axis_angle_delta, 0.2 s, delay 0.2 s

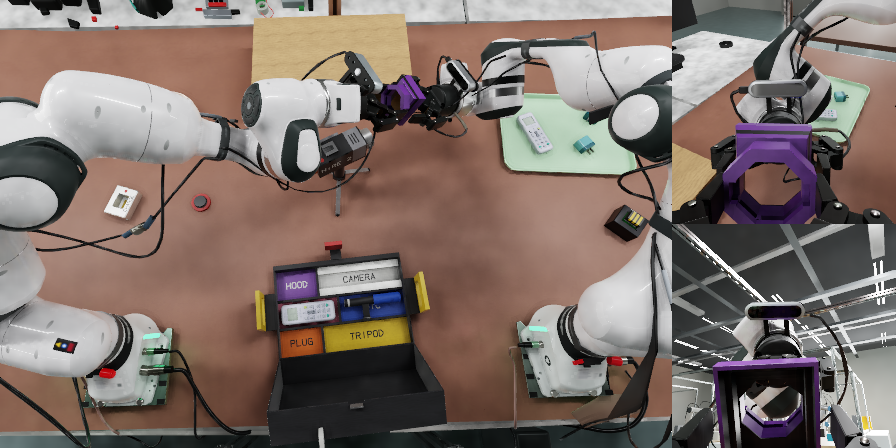R 488 -133 293, -37 78 50, 90 43 -1, 90. L 481 -118 307, 38 -77 -51, -90 -44 -1, 69. Camera -57 17 1048, 33 0 -94, -2 -100 0

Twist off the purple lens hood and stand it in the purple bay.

right position: 0.2 -0.3 0.1; rotation: 0.82 -0.13 -0.55 0.1; gripper: 8.9
left position: 0.0 0.0 0.0; rotation: 0.54 0.76 -0.37 0.1; gripper: 2.8
